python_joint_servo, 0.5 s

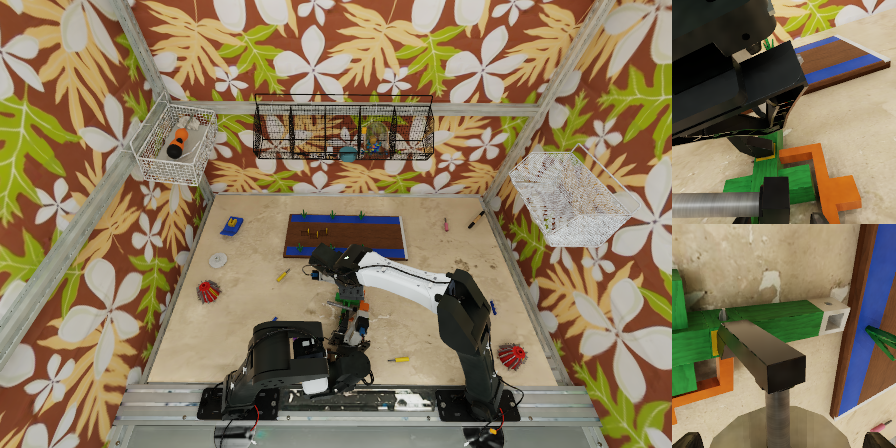R joints 55 118 99 -63 30 -31, 315 0 97, 47 -19 -86, 88 -5 48, 75. L joints -80 116 27 70 -69 -3, 212 11 63, 98 -16 -13, -19 -95 -26, 29. Camera -109 64 874, 63 0 -78, 0 -100 1
right.servo_j([0.956, 2.066, 1.735, -1.095, 0.522, -0.547])
right.gripper.move(0.075)
left.servo_j([-1.393, 2.026, 0.469, 1.230, -1.213, -0.044])
left.gripper.move(0.029)

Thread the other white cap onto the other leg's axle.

right.servo_j([1.010, 2.036, 1.860, -1.272, 0.514, -0.478])
left.servo_j([-1.565, 1.857, 0.453, 0.785, -1.366, -0.358])
left.gripper.move(0.031)
